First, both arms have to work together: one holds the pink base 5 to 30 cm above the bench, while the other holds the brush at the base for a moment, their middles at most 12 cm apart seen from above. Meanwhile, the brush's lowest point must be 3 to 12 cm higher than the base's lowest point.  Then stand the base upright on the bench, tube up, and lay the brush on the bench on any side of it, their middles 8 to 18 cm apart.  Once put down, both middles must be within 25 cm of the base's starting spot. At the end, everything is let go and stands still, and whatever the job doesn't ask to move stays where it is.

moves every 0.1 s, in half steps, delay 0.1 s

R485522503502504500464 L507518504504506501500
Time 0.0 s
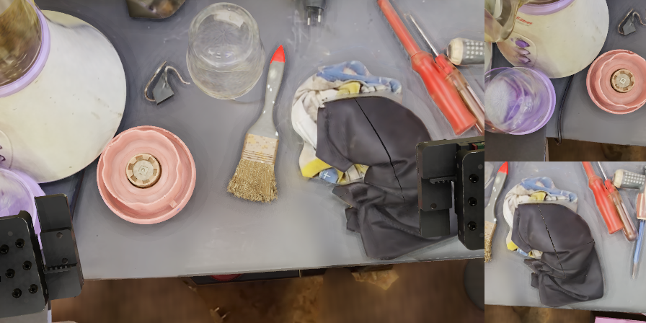C579 R549630280495590544599500512095 L457628262493587548599501514095

R468546505504506501464 L515534507508512502500
R453564508508510502480 L520548511512516501500
R450560514514514501500 L524540520520520502500
R454552523520518502500 L525532528526522504500
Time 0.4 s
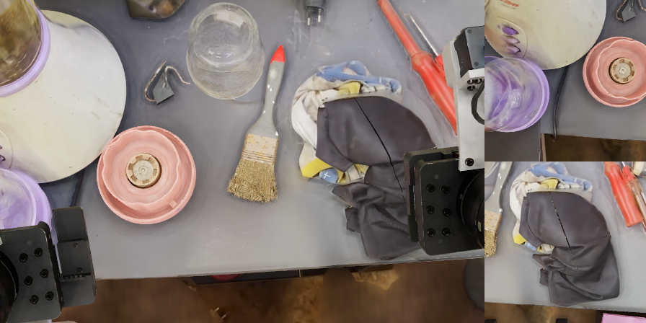C579 R543640279494591541599500513059 L459637261495588547599500511095

R470528526520518502500 L516516528526518504500
R471530529520518502500 L516516530526520504500
R467534528520520502500 L518520532526520502500
R456552523518518502500 L522532529526524502500
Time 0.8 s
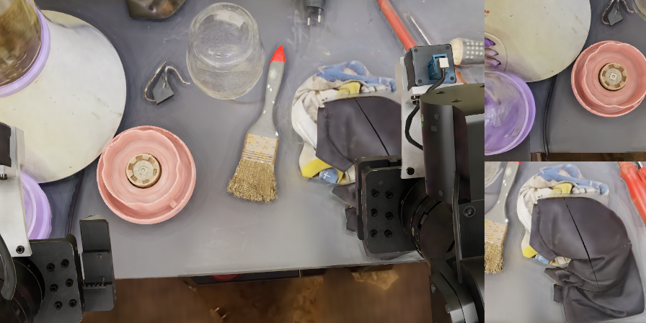C579 R536649280497589545600499509059 L462644263499585553600499504095

R469534520516516503500 L519518527522520503500
R470532524518518504500 L518514529524520503500
R467534528520520502500 L520516531526522502500
R454550523520518502500 L525532528527524500500
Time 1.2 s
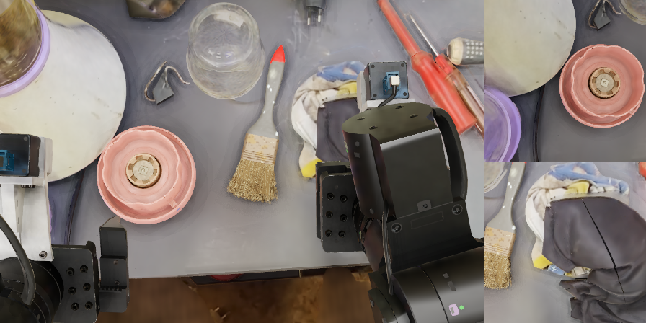C579 R531658281499588547600499505059 L464650264503582557600499497095

R467536521516518501500 L521518525522520501500
R470536526518520504500 L520514529524520501500
R465542529518520504500 L520514533526520502500
R456560525518520502500 L524530530527524500500
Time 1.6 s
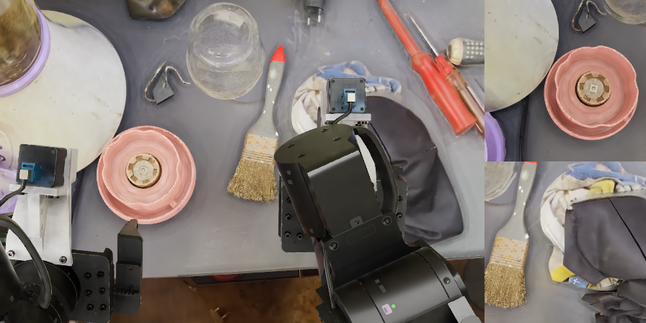C579 R524666282501586552600499500059 L466658265509579561599498489095

R467544521514516501500 L519518525523520499500
R468540526516518501500 L518514529525522499500
R469534528518520504500 L516508532527522500500
R464544523516518503500 L516518528525522499500
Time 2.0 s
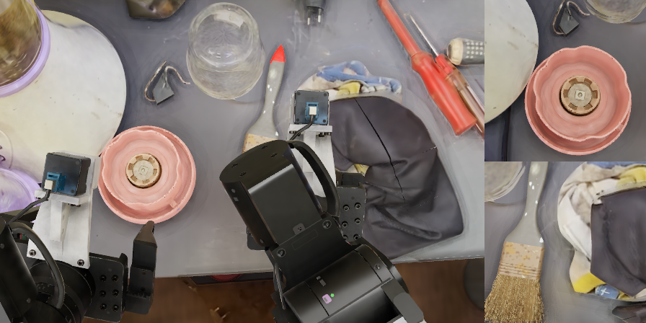C579 R518676283504584554600498496059 L469666267515575564598496481095

R470544518514516501500 L513516525523520499500
R482524519514514503500 L507504524520514500500
R486514517514512503500 L505500524518512500500
R488512516512512503500 L504498521516512499500
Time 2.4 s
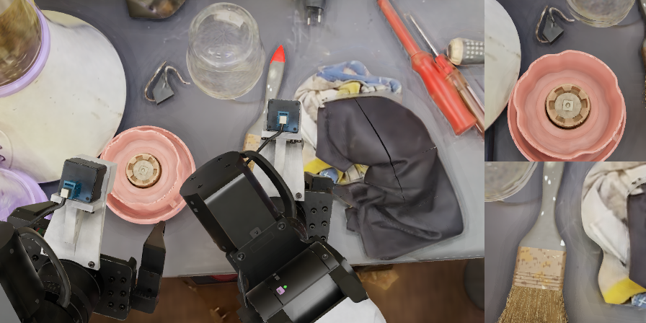C579 R512684285506582557600499491059 L471671268522571567596497473095

R487518512510510500500 L504504517515512499500
R490520508509508498500 L503506515513510499500
R494518507507508497500 L505504513510510500500
R494514507507508497500 L503500513510510500500
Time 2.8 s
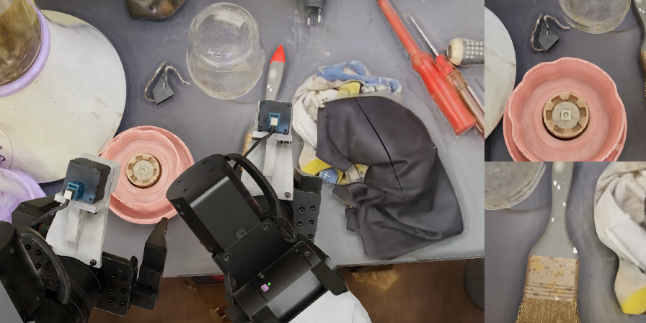C579 R510687286507580559599500489059 L472673270524568569595497469095

R494514507506508499500 L503500513510508500500
R495514505506508499500 L504504511511508498500
R499510504506506499500 L502502509509508498500
R502506502505506497500 L502498509508506500500
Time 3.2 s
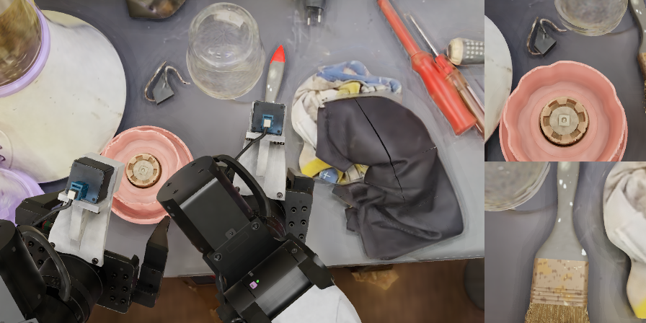C579 R509688287508580560599500487059 L472674271526567570594498467095

R503504503505504497500 L500492508508506500500
R504502501505504497500 L503492507508504500500
R504502501505504497500 L503494507506504499500
R504502501503504497500 L501494504506504499500
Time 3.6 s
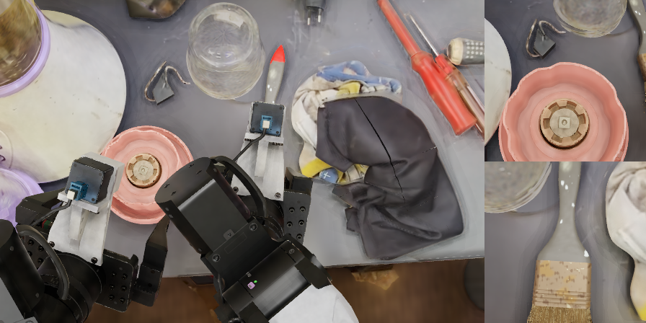C579 R508689287508579561599501486059 L472675271527566570594497466095

R504502501 L501494504
R504502501 L502498502
L502500502
hold
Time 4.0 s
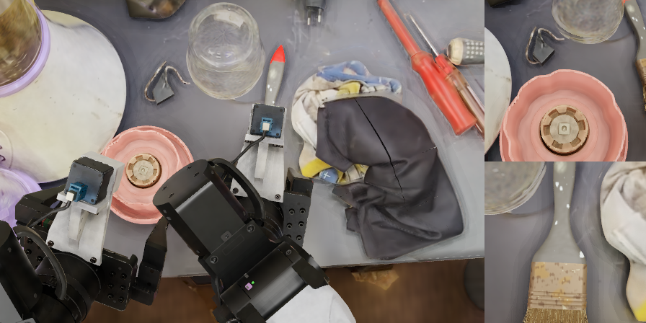C579 R509689287510578561599500485059 L472674272528564571594498465095

hold
hold
hold
R499504512 L504516511
R497510524 L507532524
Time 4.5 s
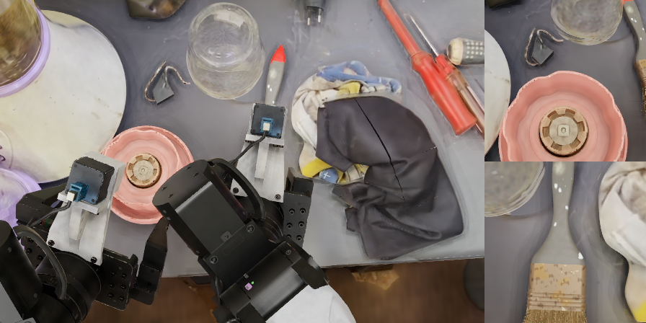C579 R509689287510578562599499485059 L472674272528564572593498464095

R496516536500498502500 L513548536
R493514543501498506500 L512550541
R489502541505496507500 L505528536503494503500
R484500535504494509500 L498516536507492504500
